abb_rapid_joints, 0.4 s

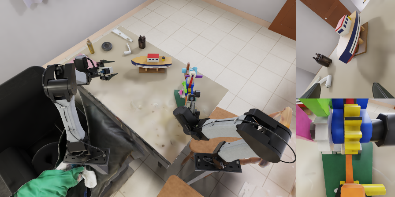R joints 52 78 17 15 47 36, 261 -177 58, 87 -8 -49, -8 -100 2, 18. L joints 10 122 63 30 66 74, 479 235 100, 50 -84 -20, -66 -22 -72, 69. Camera -189 0 857, 53 3 -85, 5 -100 -1
T_ROB_R: MoveAbsJ [51.7,78.3,16.8,15.1,46.9,36.3], vmax, fine, tool0;
T_ROB_R: g_MoveTo 17.7;
T_ROB_L: MoveAbsJ [9.7,121.5,62.6,29.8,66.2,74.4], vmax, fine, tool0;
T_ROB_L: g_MoveTo 69.3;

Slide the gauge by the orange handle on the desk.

T_ROB_R: MoveAbsJ [55.0,77.6,16.6,15.6,45.8,35.6], vmax, fine, tool0;
T_ROB_R: g_MoveTo 0.0;
T_ROB_L: g_MoveTo 70.0;
